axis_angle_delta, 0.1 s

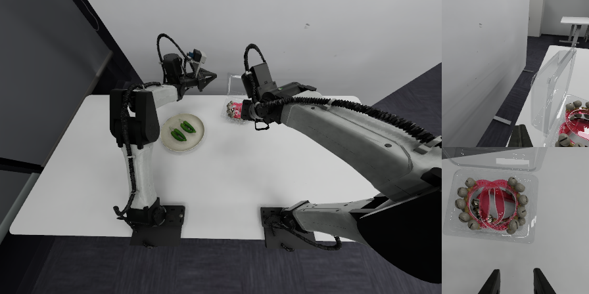R 387 -117 158, 56 -5 -83, -12 -99 -2, 30. L 595 46 165, 36 -93 -9, -93 -37 1, 0. Camera 60 2 568, 39 2 -92, 2 -100 -1

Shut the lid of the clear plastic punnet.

right position: -4.2 -3.0 2.0; rotation: -0.53 0.85 -0.07 1.0; gripper: 2.9
left position: 0.0 0.0 0.0; rotation: -0.04 -0.98 -0.18 0.2
